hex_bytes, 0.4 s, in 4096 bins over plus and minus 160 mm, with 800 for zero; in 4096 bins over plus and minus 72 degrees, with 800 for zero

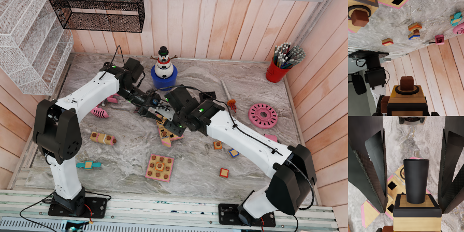R 3 683 379, -34 84 42, 47 -23 85, 42. L -30 678 401, 79 54 -29, 48 -24 85, 43. Camera 853, 2 86 50, 100 -2 0

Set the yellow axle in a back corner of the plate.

80C7E77F3800800800AA67F67E96657FA80881888F
